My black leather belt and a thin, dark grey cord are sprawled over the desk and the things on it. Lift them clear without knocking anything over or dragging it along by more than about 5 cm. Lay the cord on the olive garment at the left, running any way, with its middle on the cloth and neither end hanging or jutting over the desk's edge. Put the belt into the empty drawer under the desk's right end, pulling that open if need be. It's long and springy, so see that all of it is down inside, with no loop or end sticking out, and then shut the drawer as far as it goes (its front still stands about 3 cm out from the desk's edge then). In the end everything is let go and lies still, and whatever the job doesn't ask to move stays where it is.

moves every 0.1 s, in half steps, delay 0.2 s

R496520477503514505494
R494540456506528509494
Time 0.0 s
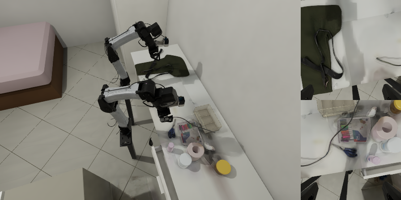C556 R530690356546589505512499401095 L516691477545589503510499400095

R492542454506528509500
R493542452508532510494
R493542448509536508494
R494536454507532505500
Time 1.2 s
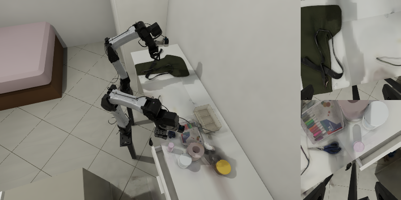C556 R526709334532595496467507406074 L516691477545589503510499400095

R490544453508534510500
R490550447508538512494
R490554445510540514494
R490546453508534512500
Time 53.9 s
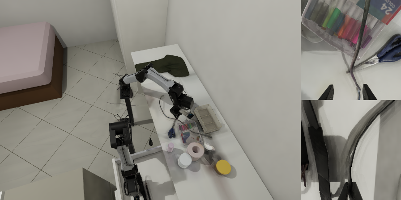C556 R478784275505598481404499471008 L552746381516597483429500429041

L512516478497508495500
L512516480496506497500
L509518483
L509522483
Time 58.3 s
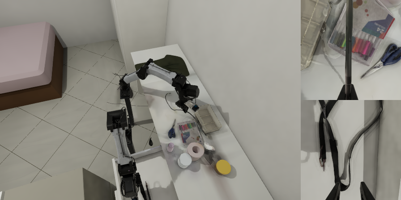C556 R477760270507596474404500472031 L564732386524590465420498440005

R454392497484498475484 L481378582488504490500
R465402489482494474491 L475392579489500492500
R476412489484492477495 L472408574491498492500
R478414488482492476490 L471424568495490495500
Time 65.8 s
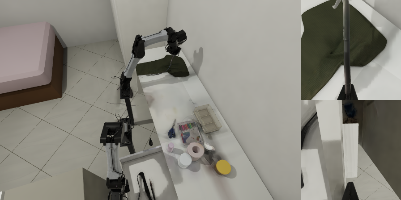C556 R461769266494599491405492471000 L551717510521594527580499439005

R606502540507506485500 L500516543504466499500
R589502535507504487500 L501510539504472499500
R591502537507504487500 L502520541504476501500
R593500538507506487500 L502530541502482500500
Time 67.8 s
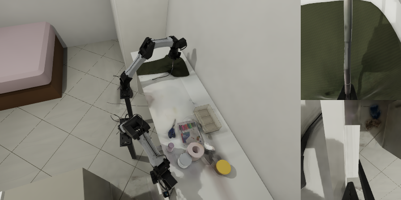C556 R515769283497599490405494470000 L556747531510595528594500466005

R544510514507502493500 L496528499495500505500
R544510512505502493500 L496528499495500505500
R544510512505502493500 L496524499495500503500
R543510512505502493500 L496520499
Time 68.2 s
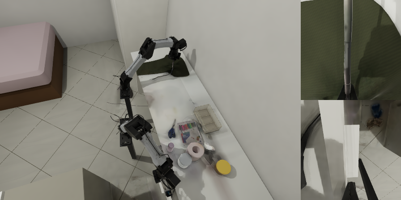C556 R519769284497599491404494471000 L556750532510596527594500466005

R543510512505502493500 L496522499
R539510511505500493500 L494522499497500506500
R533510508505500493500 L492522499497500506500
R529510507505500493500 L492520499497500506500
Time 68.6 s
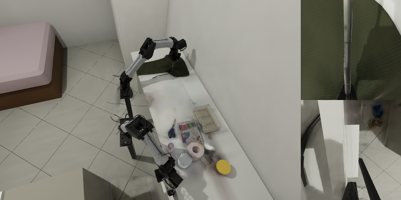C556 R522769285497600491404494472000 L556751532511596526594499466005

R525510507505502493500 L492516499497500506500
R525510507505502493500 L492514499497500506500
R525510507505500493500 L492514499497500506500
R523510506503500493500 L494512497
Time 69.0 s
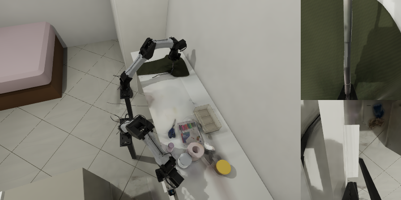C556 R523769286497600491404494472000 L556752532511596526594499466005

R521508506503500493500 L494504497
R515506505503500494500
R508506501
R508506501
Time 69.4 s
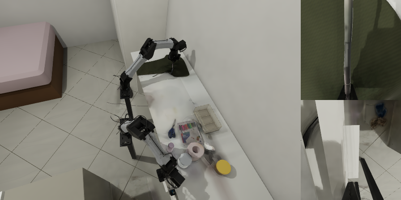C556 R525769286498600492404496472000 L556754532509596526594500467005

R510506502
R508506501
R508506501
R508506501
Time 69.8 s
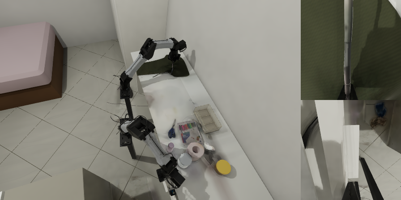C556 R525769286498600492404496472000 L555754532509596525594500467005

R508506501
R510506502
R508506501
R508506501
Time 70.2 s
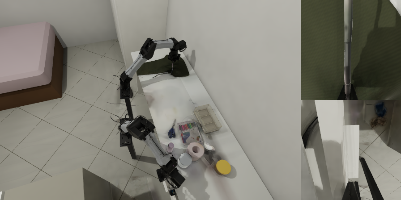C556 R525769286498600492404496472000 L555754532508596525594500467005

R488484498 L502500500500500500535
R469462492 L502500500500500500535
R452440487 L502500500500500500520
R451440489
R449416492492496500533
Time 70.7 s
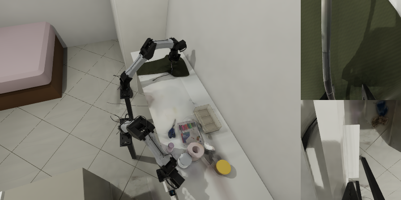C556 R525769286499600493404497473000 L555754532508596525594500467038

R443404500487494506533
R436394504484492509520
R434418506488494512500
R429406509487494514531 L498460489500500498510
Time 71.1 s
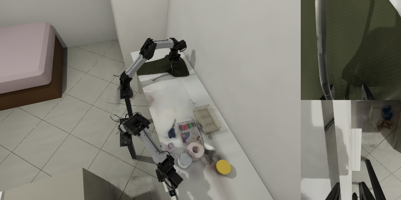C556 R526761285508599492404506471032 L555754532508596525594501467038

R426390513485494515531 L494420479500500500510
R424362514481492515540 L483384470500500498515
R429338511473492511532 L472362466502500498510
R434376504477494512519 L454368461502508498515
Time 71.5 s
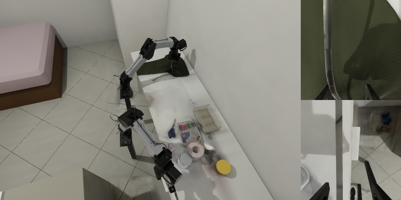C556 R524745287512598488406508467068 L555750532508597525594501467050

R434432504485498517500 L446372463503516494511
R436482504494500523500 L443384469503520493506
R441498501498502524500 L436400474503524493509
R443496498496502522500 L435414480503528493509
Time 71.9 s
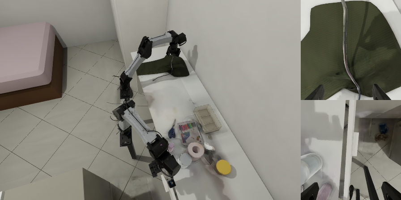C556 R522727288518596479407509463093 L550734528510596525593500464067

R448496496494502521500 L432426485503528493505
R456494496493502517500 L433424488506530491510
R465492493493504513500 L437422488507530487510
R475492493495504507500 L443424487508530487505
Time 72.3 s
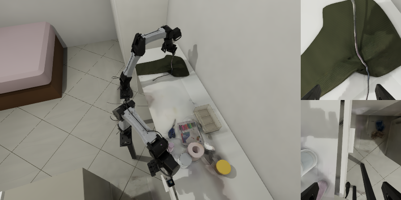C556 R519728289512597480408504462093 L540722524514596523588499453077

R483494495 L463440491507524487500
R494496499 L469450490506520489509
L472460489503518493509
L470462488503518493506
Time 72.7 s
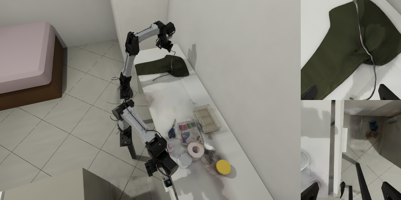C556 R516727288508597478407499463093 L532714524520595524583496444084

R504504501 L470460488505516493500
R504502501 L470462486505514493500
L474466487503512494500
R504502501 L476470487503510494500
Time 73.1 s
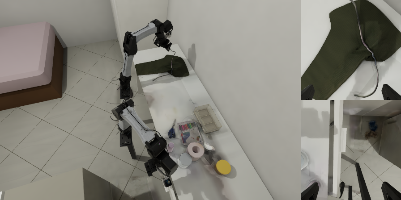C556 R515727288507597477407498463093 L529710524524594523578496438093

L478472490503508494500
L478470488503508493500
R504500499 L478470488503508493500
R504500499 L482474488503506494500
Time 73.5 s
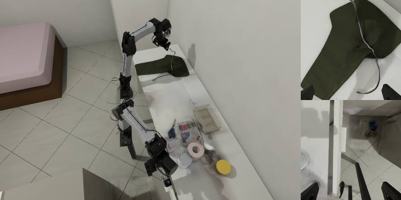C556 R515727288507597478407498463093 L526708523525594522576495435093

L486480489503504494500
L490484490503504496500
L492482490503504494500
L492482490503502494500
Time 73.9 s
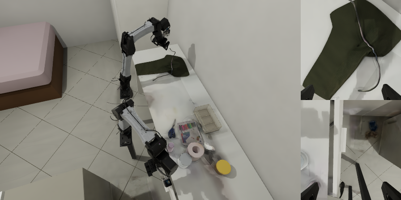C556 R515727288507597477407498463093 L525706523526594522575495434093

L491482492503502494500
L493484495503502494500
L496488497
hold
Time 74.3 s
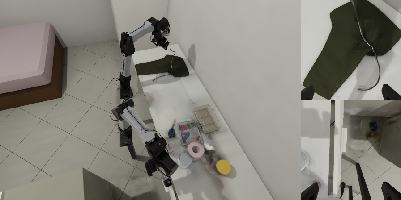C556 R516727288508597477407499463093 L524705522527594522574495433093

L502502502
L504504503
L504502503
L504500503
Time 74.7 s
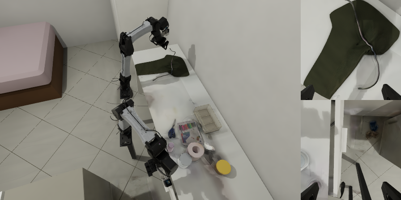C556 R516727288508597477407499463093 L523704521528593523574494433093

hold
hold
hold
hold
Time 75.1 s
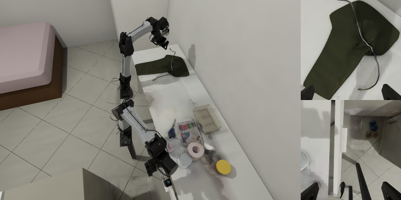C556 R516727288508597477407499463093 L524704522528593523574494433093

hold
hold
hold
hold
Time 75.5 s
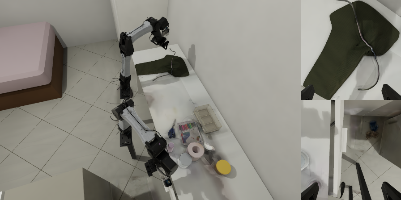C556 R516727288508597477407499463093 L524704522528593523574494433093

hold
hold
hold
hold
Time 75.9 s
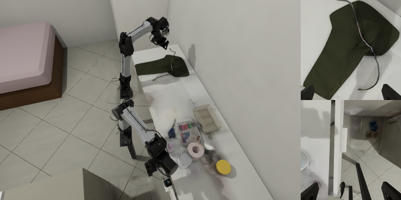C556 R516727288508597477407499463093 L524704522528593523574494433093

hold
hold
hold
hold
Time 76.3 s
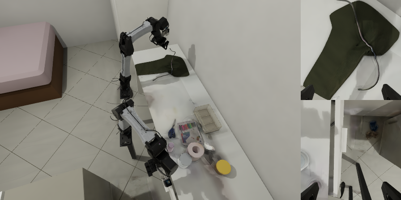C556 R516727288508597477407499463093 L524704522528593523574494433093

done
